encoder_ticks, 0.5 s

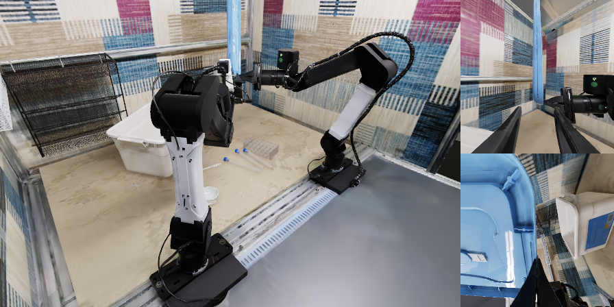R joints 5 71 41 30 -37 109, 378 -167 304, 74 67 -1, -22 24 -95, 1. L joints -52 95 45 76 -5 1, 298 -55 339, 62 -66 41, -74 -68 3, 49. Camera -327 460 564, 65 -54 -54, -64 -77 0
2109,2859,2518,2394,1631,3283,1,1454,3129,2556,2914,1989,2064,49

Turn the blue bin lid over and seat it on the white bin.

2106,2861,2517,2410,1629,3282,0,1454,3130,2556,2914,1989,2064,50
